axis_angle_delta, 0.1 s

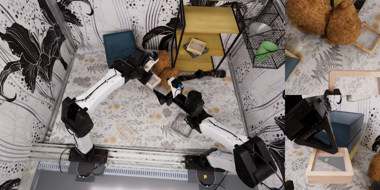R 323 -58 228, 67 73 -9, 74 -68 0, 89. L 387 18 221, 44 -40 -80, -67 -74 0, 7. Camera -87 18 922, 45 3 -89, 6 -100 0

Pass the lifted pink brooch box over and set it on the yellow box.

right position: 2.1 2.2 -0.6; rotation: 0.20 -0.42 -0.88 1.0; gripper: 9.0
left position: 0.0 0.0 0.0; gripper: 0.0
